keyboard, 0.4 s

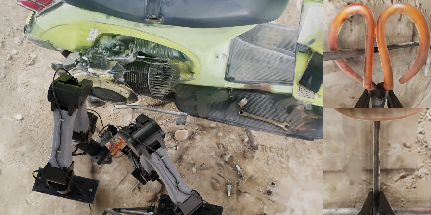R -74 1540 322, -23 95 20, 64 -1 77, 9. L -211 1528 359, 44 88 -19, 67 -46 -58, 26. Camera 1559, 0 94 35, 100 0 0

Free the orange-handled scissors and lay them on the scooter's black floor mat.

R> a1 r5 w1 q7 x9 L> a20 r8 s6 k7 q6 l12 x26
